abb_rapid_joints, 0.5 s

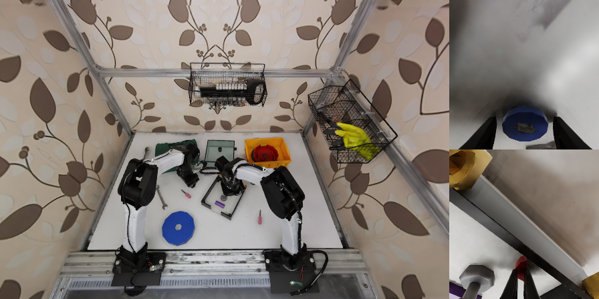R joints 38 116 79 -53 1 24, 293 -78 21, 1 0 -100, 25 -97 0, 9. L joints -24 122 88 -55 -1 26, 365 143 16, 0 0 -100, -75 -66 0, 61. Camera -121 -35 885, 63 -1 -78, -1 -100 0
T_ROB_R: MoveAbsJ [37.6,115.5,79.4,-53.4,0.5,23.8], vmax, fine, tool0;
T_ROB_R: g_MoveTo 8.7;
T_ROB_L: MoveAbsJ [-24.4,122.4,88.1,-55.4,-0.6,25.5], vmax, fine, tool0;
T_ROB_L: g_MoveTo 60.8;

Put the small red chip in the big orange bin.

T_ROB_R: MoveAbsJ [34.8,110.9,89.6,-66.4,1.0,21.3], vmax, fine, tool0;
T_ROB_R: g_MoveTo 1.8;
T_ROB_L: MoveAbsJ [-24.3,122.3,87.6,-54.5,-0.6,25.1], vmax, fine, tool0;
T_ROB_L: g_MoveTo 61.6;
